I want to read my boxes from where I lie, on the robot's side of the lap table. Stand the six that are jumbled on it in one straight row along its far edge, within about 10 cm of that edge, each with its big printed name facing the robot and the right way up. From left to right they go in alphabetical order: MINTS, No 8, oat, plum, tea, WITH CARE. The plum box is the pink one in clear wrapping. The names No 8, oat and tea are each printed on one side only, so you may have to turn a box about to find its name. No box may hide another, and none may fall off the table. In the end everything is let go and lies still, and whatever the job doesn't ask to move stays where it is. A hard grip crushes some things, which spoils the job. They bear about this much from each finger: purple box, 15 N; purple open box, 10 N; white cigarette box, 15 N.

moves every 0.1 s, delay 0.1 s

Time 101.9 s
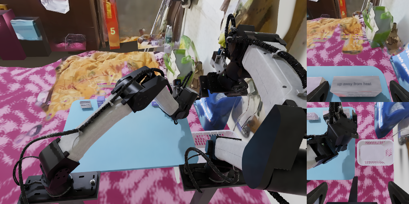C542 R556597370495590544599500512093 L531644432490533594599497512093

L472452490498498489500
L455468482493496492500
L444473474491496494500
L438471474490494494500
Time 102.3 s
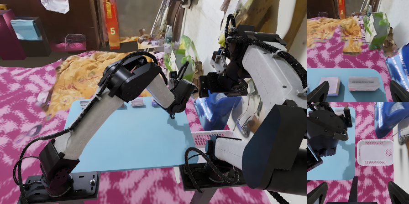C542 R556597370495590544599500512093 L522637424492539592599494512093

L437468473490494494500
L439469472490494494500
L439472469490495495500
L437477467489495496500
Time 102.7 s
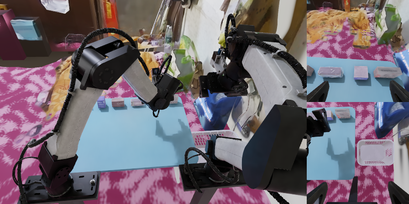C542 R556597370495590544599500512093 L503629414489548587598492516093

L436480465488496497500
L437481465487496498500
L437482463487497499500
L438483462486497500500
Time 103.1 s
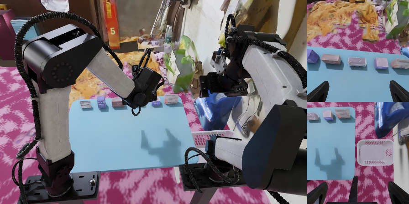C542 R556597370495590544599500512093 L484623403488558581598492520093

L438486459485498501500
L438488458484499502500
L438491455484500502500
L439492454483500502500
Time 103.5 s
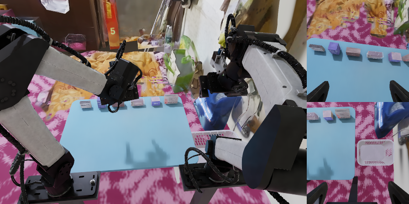C542 R556597370495590544599500512093 L466616392487566574597492524093

L441493452483501502500
L444494452482502501500
L446489453483504501500
L449484456485505500500
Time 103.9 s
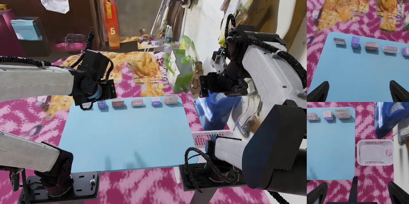C542 R556597370495590544599500512093 L447611382486573567596493527093

L452482456486506500500
L456479458487507499500
L457477460488508498500
L458479460488508498500
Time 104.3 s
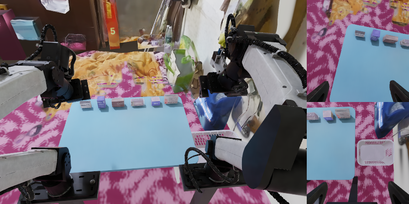C542 R556597370495590544599500512093 L427606370484580557595496532093

L458481461487507497500
L459483463487507496500
L463483467489505495500
L467485470491503495500
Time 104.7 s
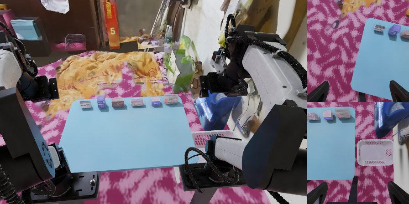C542 R556597370495590544599500512093 L408601359483587546593499537093

L480486478494503498500
L488485486497502501500
L498488493
L503491495
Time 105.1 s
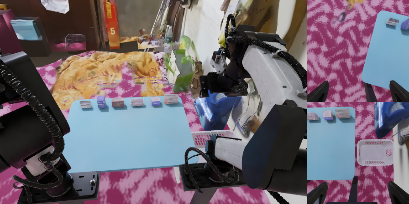C542 R556597370495590544599500512093 L400599355484590541593501536093

L504491495
L504491495
L503490495
L503490495
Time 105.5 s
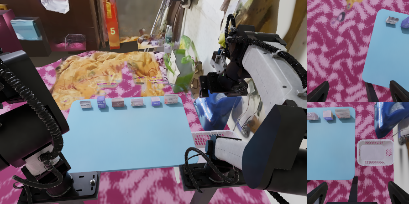C542 R556597370495590544599500512093 L401599355484590540594501535093

L503492496
L503495497
L503497498
L502497500
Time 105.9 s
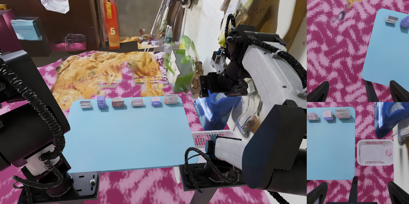C542 R556597370495590544599500512093 L401598354485590540593500536093

L501497501
L500498501
hold
hold
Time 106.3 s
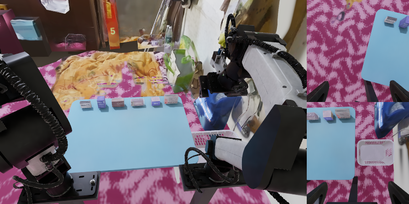C542 R556597370495590544599500512093 L401597354485590541593500536093

hold
hold
hold
hold
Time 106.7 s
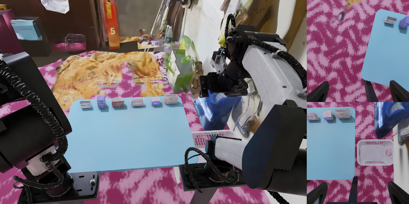C542 R556597370495590544599500512093 L401597354485590541593500536093

hold
hold
hold
hold
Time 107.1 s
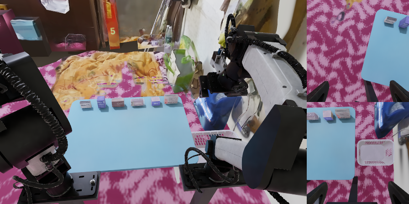C542 R556597370495590544599500512093 L401597354485590541593500536093

hold
hold
hold
hold
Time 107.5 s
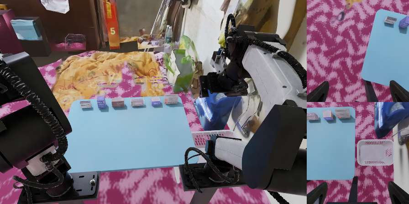C542 R556597370495590544599500512093 L401597354485590541593500536093

done
